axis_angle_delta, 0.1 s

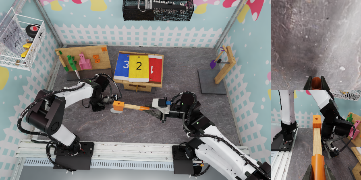R 141 -54 250, 11 99 -13, 99 -9 13, 18. L 232 204 29, 2 5 -100, -95 -32 -4, 13. Camera -139 -19 922, 48 2 -87, 4 -100 0

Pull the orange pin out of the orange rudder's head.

right position: 0.0 0.0 0.0; rotation: 0.56 -0.83 0.01 0.1; gripper: 0.0
left position: -1.1 0.7 -0.7; rotation: 0.55 0.83 0.00 2.5; gripper: 0.0
